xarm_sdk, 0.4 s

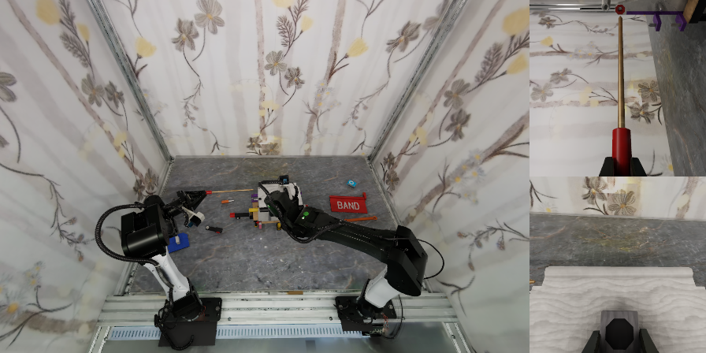R 342 -11 207, 86 7 -51, 8 -100 1, 27. L 386 302 161, 57 -82 -1, 0 0 -100, 13. Camera -127 63 893, 64 -2 -77, -1 -100 1
right.set_servo_cartesian([341.7, -11.5, 206.8, 179.1, -59.6, 5.5])
right.set_gripper_position(243)
left.set_servo_cartesian([386.0, 302.3, 160.7, -90.3, -0.1, -145.4])
left.set_gripper_position(120)

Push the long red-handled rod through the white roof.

right.set_servo_cartesian([341.8, -11.3, 203.3, 178.8, -59.4, 5.9])
right.set_gripper_position(121)
left.set_servo_cartesian([386.1, 302.3, 160.6, -90.3, 0.0, -145.4])
left.set_gripper_position(0)
